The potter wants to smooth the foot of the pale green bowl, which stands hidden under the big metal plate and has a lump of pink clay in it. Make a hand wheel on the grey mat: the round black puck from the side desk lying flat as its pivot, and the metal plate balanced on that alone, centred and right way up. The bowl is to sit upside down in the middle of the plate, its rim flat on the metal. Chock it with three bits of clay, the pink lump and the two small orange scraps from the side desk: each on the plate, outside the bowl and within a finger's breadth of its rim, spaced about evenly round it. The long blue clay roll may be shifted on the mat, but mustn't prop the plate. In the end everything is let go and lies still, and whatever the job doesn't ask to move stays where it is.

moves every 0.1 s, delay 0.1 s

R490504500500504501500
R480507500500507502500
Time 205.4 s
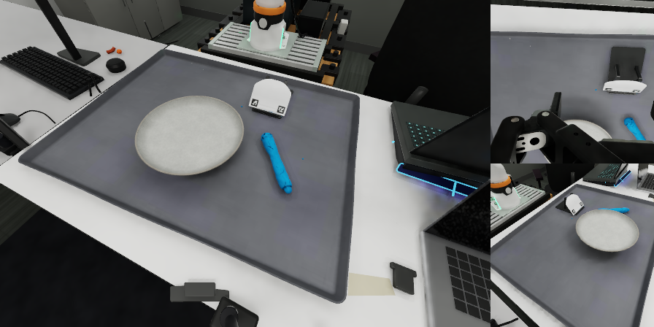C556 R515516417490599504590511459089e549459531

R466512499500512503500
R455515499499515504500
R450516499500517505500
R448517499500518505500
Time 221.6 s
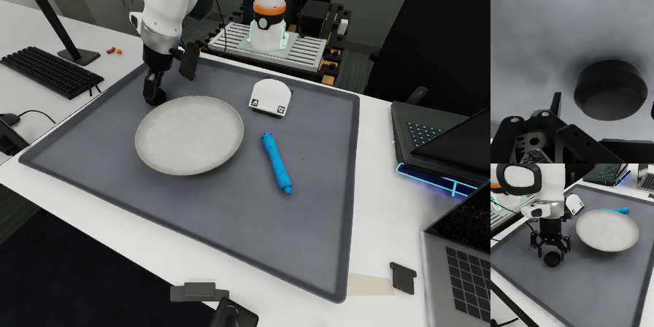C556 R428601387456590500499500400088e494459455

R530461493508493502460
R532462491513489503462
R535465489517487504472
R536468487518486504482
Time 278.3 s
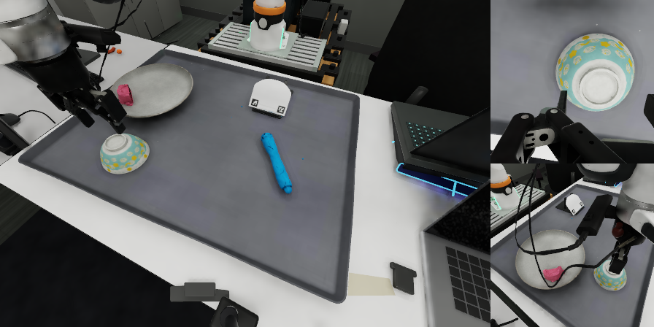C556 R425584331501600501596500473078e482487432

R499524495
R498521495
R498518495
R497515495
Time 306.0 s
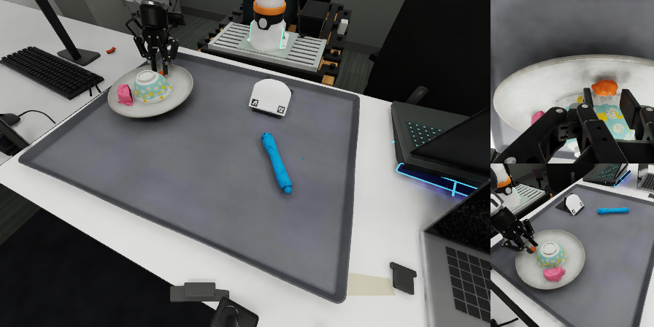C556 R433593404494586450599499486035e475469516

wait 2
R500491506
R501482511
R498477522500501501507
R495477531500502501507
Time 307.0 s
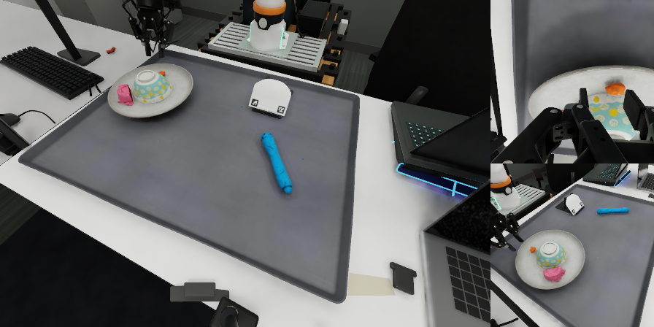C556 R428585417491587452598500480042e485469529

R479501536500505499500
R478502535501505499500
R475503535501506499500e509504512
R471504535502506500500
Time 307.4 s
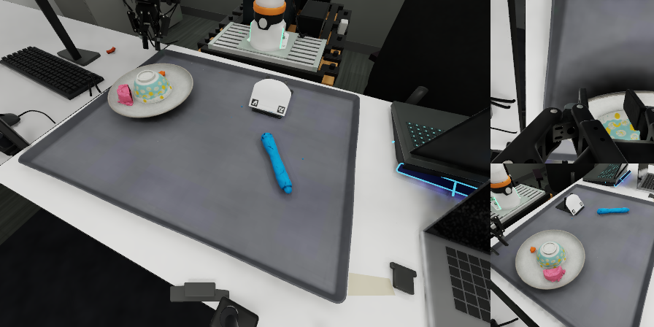C556 R422586430489588454596498473043e490470536

R469506535502506500500
R467509536502506500500
R466511536502506500500
R465512535502506499500
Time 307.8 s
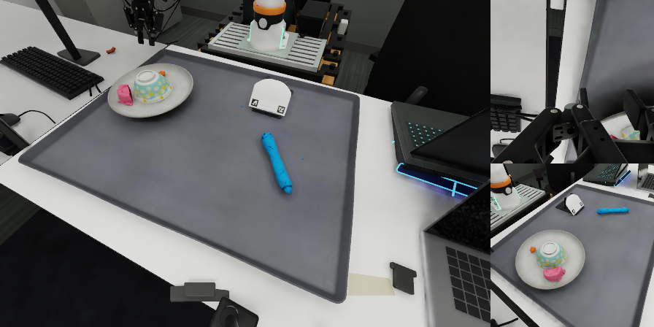C556 R414587440486589457594498466043e492471539

R463512533502506499500
R462512532502506499500
R460512529502506500500
R459513527502506499500
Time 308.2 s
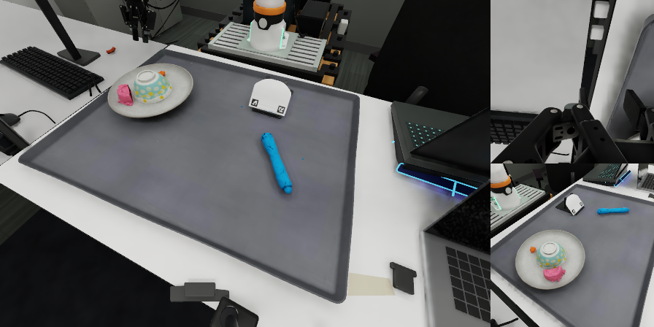C556 R404589451484590460591498458043e492473541

R457513524503506499500
R455512523503506499500e476508490
R453511521503507499500
R452510521504507499500
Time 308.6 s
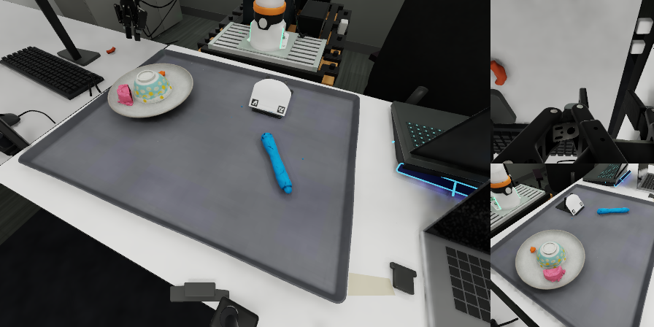C556 R393591460482591463587497451043e489476541

R450508519504507499500
R450507517504507499500
R462506512503506499500
R465506509503506499500
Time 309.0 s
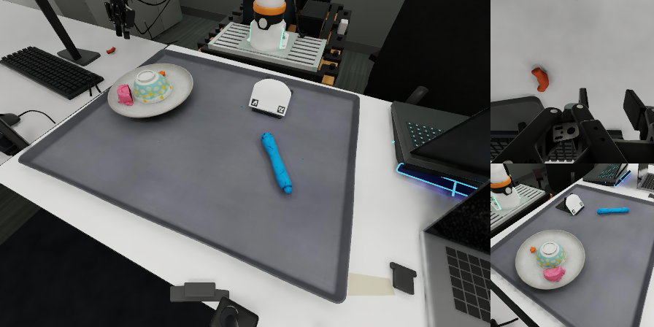C556 R380592467480592467583498445043e483478538

R469506507503506499500
R470505507503506499500
R473505506503506499500
R476505505503505499500
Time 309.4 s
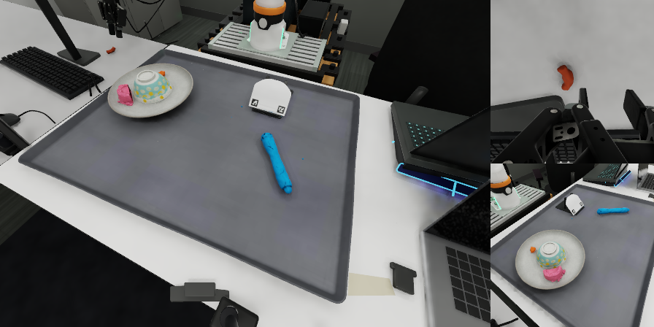C556 R373592469479593469581499441043e480480537

R479505505502505499500
R481505504502505499500
R482505504502504499500e487501487
R483505503502504499500
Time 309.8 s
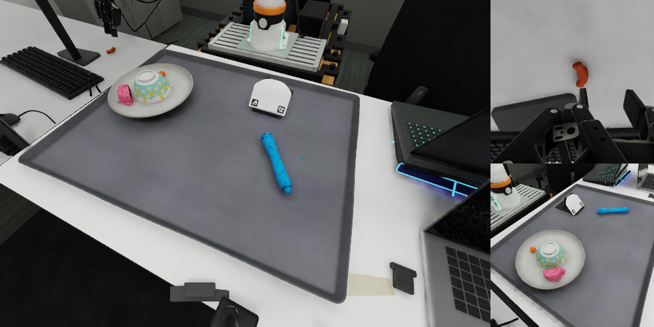C556 R369592470478593470579499439043e478481536

R484505503503504499500
R485504503503503499500
R488504504503502499500
R491504503503502500500
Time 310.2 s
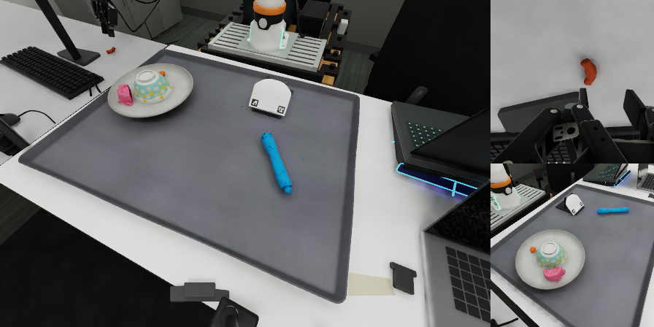C556 R366592470478593470578498437043e476481534

R493505503503502500500
R494505502503502500500
R494505502503502500500
R494505502
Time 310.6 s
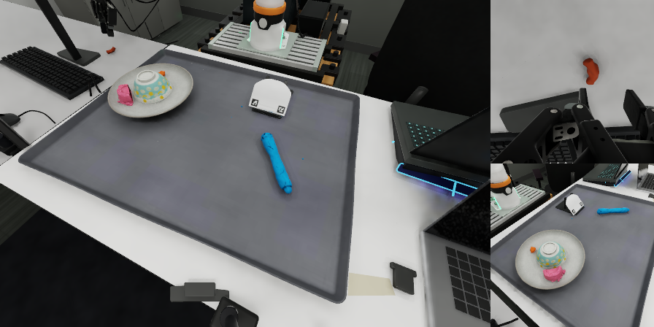C556 R366592470478593471578498437043e475481534

R494503502
R496501502
R497499503
R499498503
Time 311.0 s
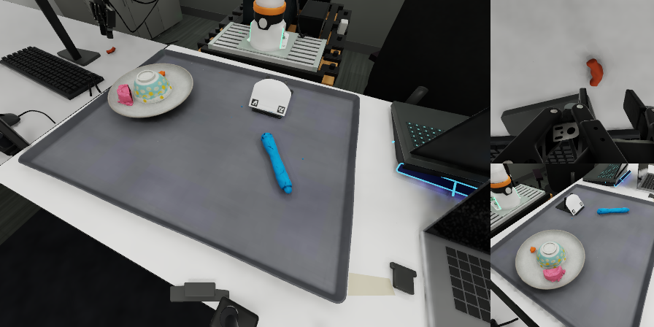C556 R364594470479594472577499436043e474482532

R501499503
R502499502
R502500501
R502501500
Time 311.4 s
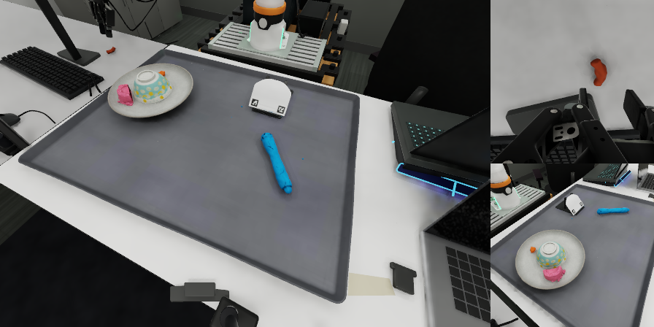C556 R363593471478594473576500436043e474481532

R503501499
R503501499
R502501499
hold
hold
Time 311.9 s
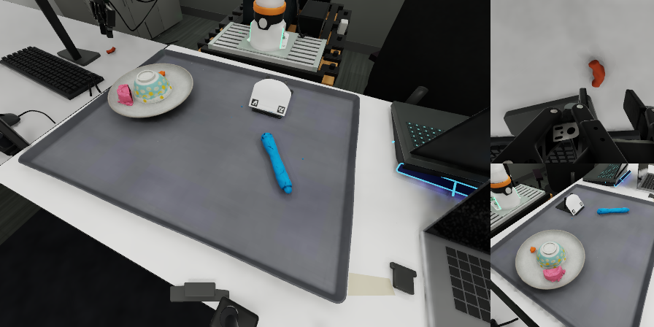C556 R364593471478594473577500436043e474481532

hold
hold
R498506500499494500500
R497513499499489500500
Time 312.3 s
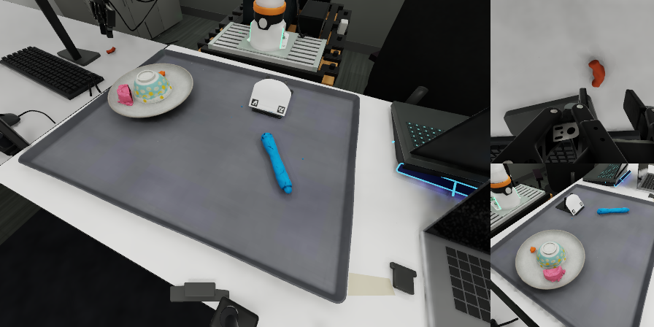C556 R364593471478594474577500436043e474481532

R495520497499486500500
R493526494498485499500
R492522494498488499500
R491522493498492499500
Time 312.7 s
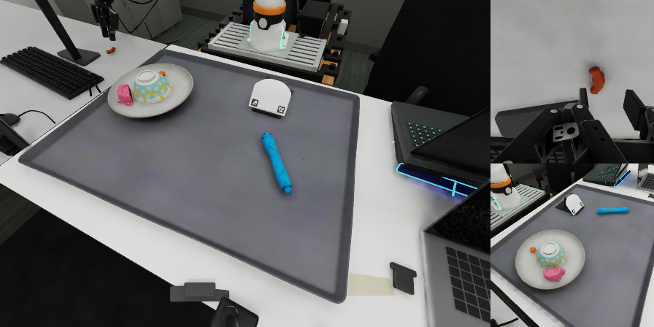C556 R365597471480594472582501443043e473483533

R491521492498494499500
R491520492499495499500
R491515493499496499500
R490514493499496499500
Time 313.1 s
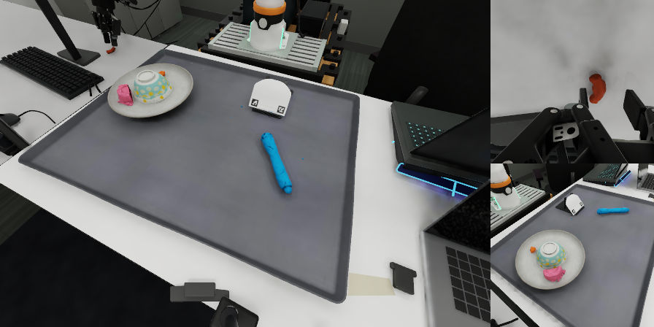C556 R364601470481594472584501446043e471487533

R490513494498497499500
R491514494498497499500
R491515494498497500500
R492516494498497500500
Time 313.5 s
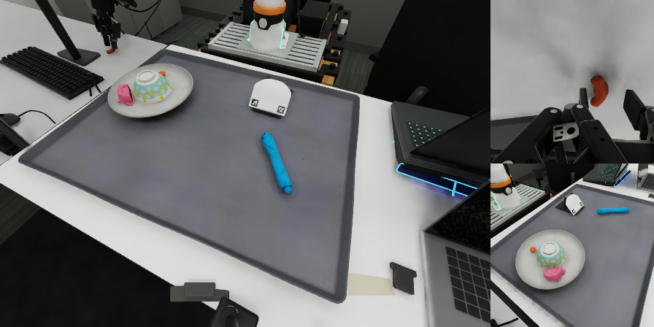C556 R363604469481594472584500446043e469489533

R492513494498497500500
R492510494498497500500
R491508494498497500500
R492507495498497500500
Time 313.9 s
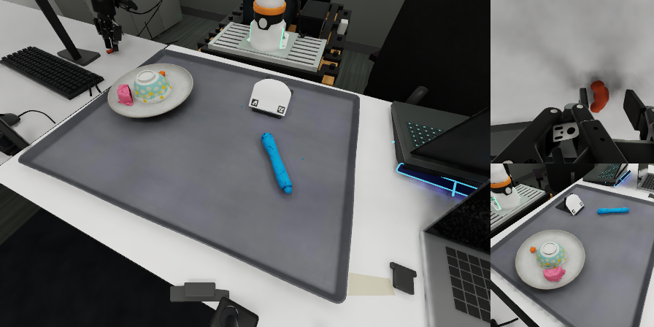C556 R363606468482594472585500447043e468490532

R492507495498497500500
R493507496498497500500
R494506496499498500460
R496505497499498500460
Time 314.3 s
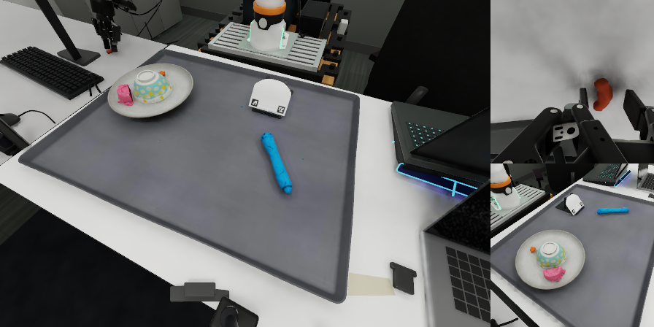C556 R362606468482594471585500448041e467491532

R498503499500499499460
R500501500500499499470
R503501500500500499481
R505501499500500499490
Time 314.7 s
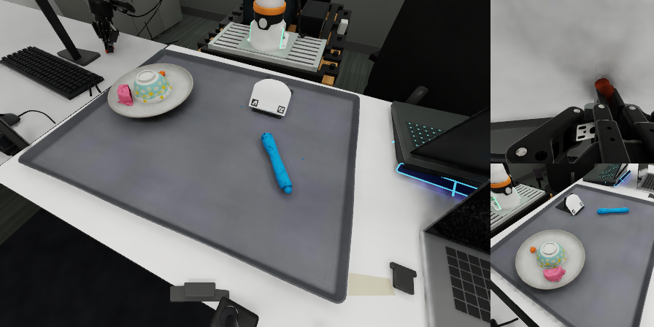C556 R360607468481593470586500449010e466493533

R505501499500500499490
R505501499500500499490
R505501499
R505501499
R505501499
R505501499
R504501499
R504501499
R504501499
R504501500
R504501500
R503501500
R503501500
R503501500
R503501500
R503501500
R503501500
R503501500
R503501500
R504491500
R504480500
R516476501500506499490
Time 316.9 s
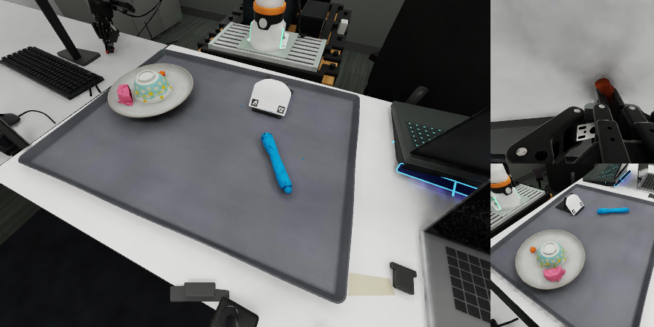C556 R361607467483594470586500449010e467493533

R525473503500512500490
R535474505501517501490
R540476506501520503490
R543478504502521503490
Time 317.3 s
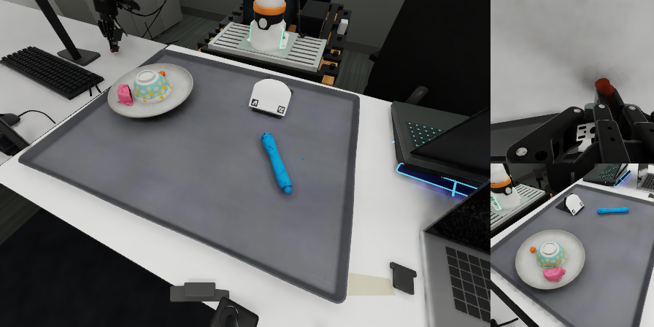C556 R371604464483594469580495440010e471486532

R544480504503522504490
R542478501504523504490e529435451
R540476499504523504490e529435441
R537473495505523505490
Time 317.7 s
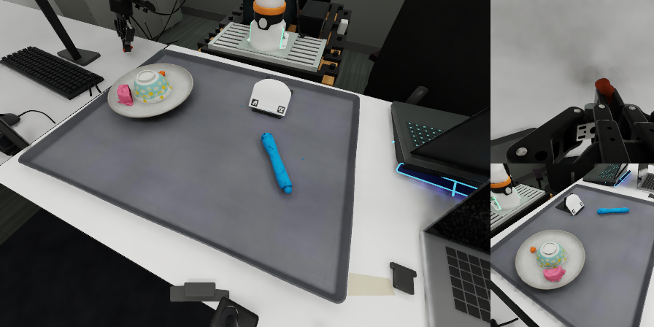C556 R384603462479594472569494428010e476475527

R534470491505523505491
R531468487504523505490
R528466484504523506490
R526465482503522506491
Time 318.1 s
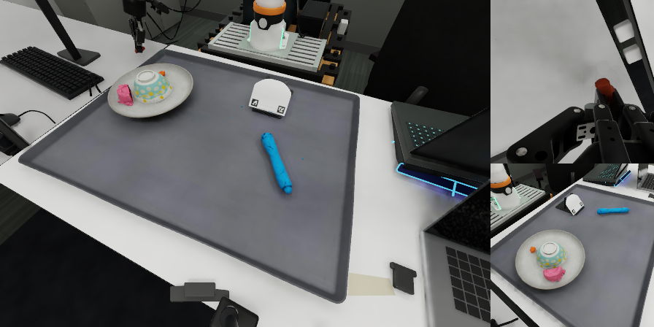C556 R398601457476595480553495415010e482462511

R525465479502522506491
R523464476501521507490
R522465474501521507491
R521465470500520507491
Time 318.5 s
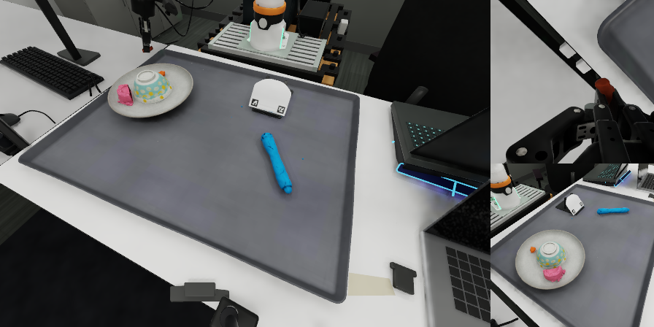C556 R408597450473596488534498406010e490453495

R521466468500519506491
R521468469501519506491
R520470469501519505491
R520471466501519505491
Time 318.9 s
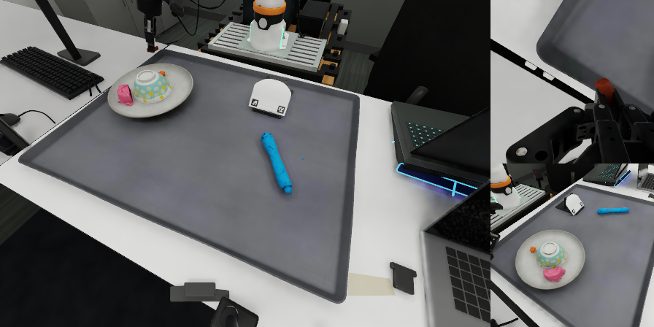C556 R417592440470595494517499402010e500449485

R519472464500519505491
R519473462500519505491
R518474461500519504491
R518475460500518504490
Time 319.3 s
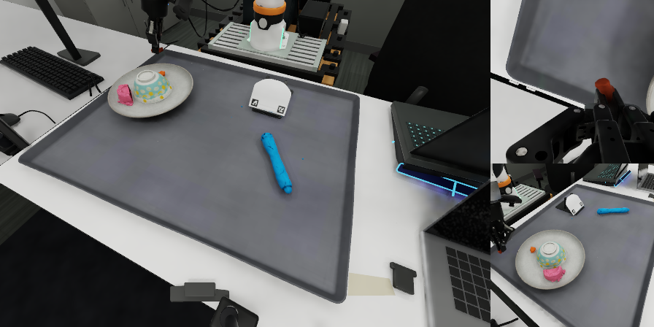C556 R425588430469595500500501400010e509447479

R516476457499518504490
R514476454499517504491
R513477452498517504491
R512479450498517503491
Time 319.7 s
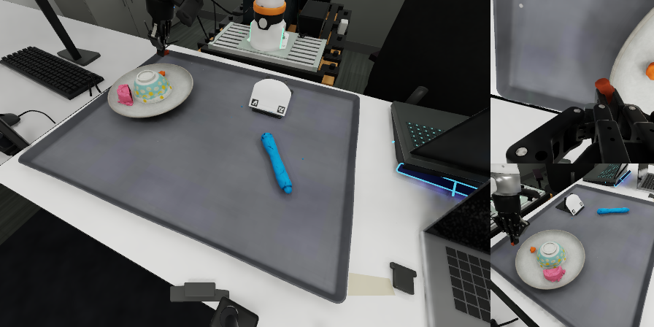C556 R433585420468595507484502401010e515446475

R512481448498517503491
R513484445497516502491
R513488442496516501491
R512491441496515500491
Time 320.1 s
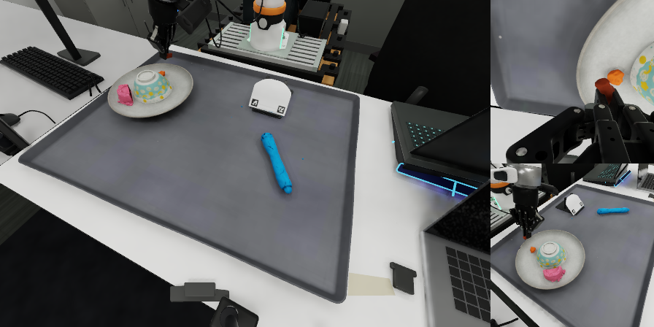C556 R439581409467593514468503405010e515446473

R511494441496515500491
R510498440496514500491e454516485
R509501439496514500491e453519481
R508506439497514500491
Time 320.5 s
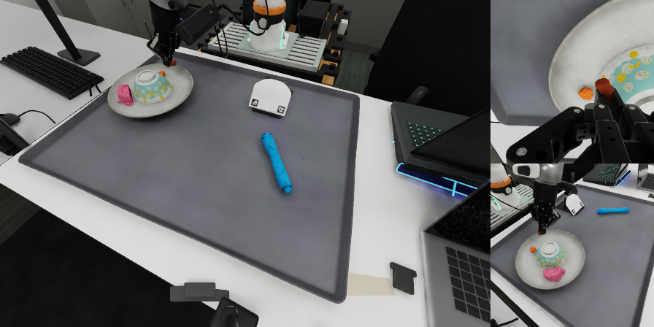C556 R445581396468593518455502410010e506449471

R507509440497513500490
R501508453497510499491
R499510458497509499491
R496511461497508500491
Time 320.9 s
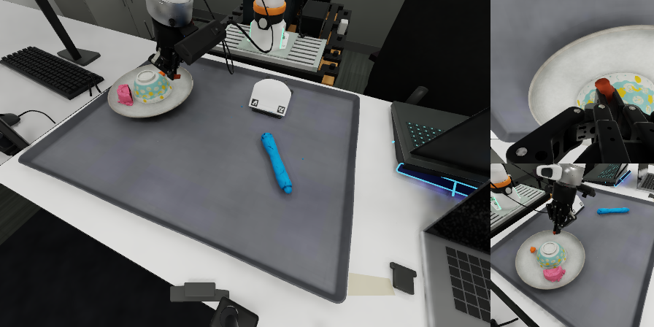C556 R450584383471593521445502416010e495455464

R495507466497506501491
R495510471497505501491
R493511475497505501491
R492509479497504501491
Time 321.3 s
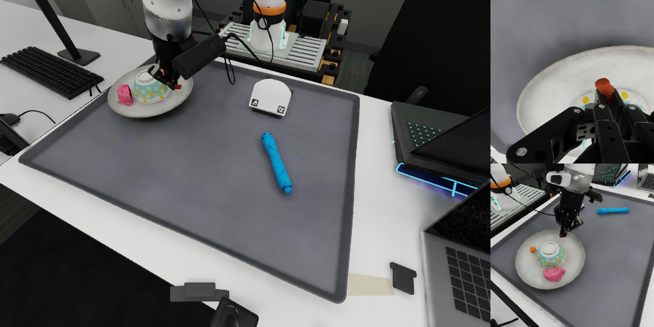C556 R450588379472593522442502419010e490459461

R491508482497503501491
R490506485498502501491
R490504486498502501491
R491501486497501501491
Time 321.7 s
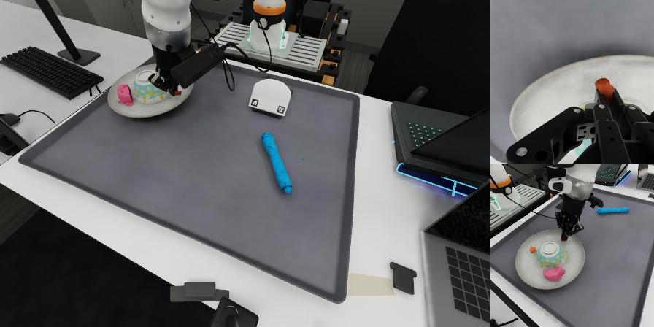C556 R449592378473594523440503420010e487461459

R492501486497501502491
R493502486497501502491
R493503485497501502491
R494501484497501502491
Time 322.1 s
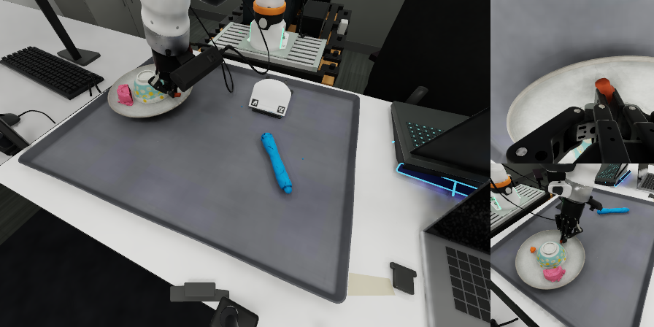C556 R448594379473593524440503420010e485462458

R494499484496501502491
R494497483496501501491
R494496483496501501491
R494495483496501501491e502501495
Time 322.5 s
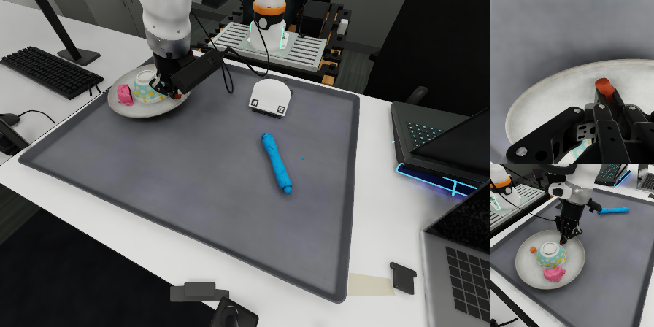C556 R448595379473593524440504420010e485463458

R494496483496501501491e503501495
R496496485496501501491
R499498489497501500491
R501499494
